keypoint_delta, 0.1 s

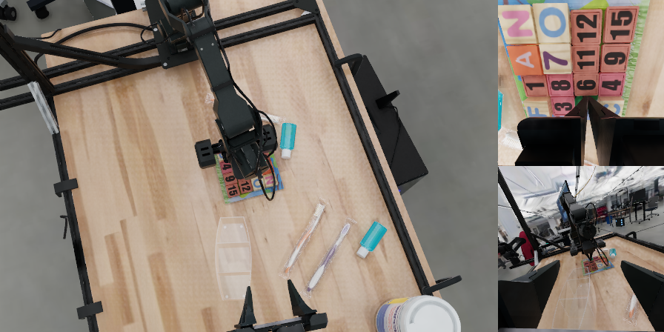R 41 971 51, -18 1 98, 95 28 17, 80. L -31 1138 381, -2 100 3, -96 -1 -26, 0. Camera 1156, 0 96 30, 100 0 0

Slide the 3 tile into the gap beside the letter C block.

L502486500499500500499500500
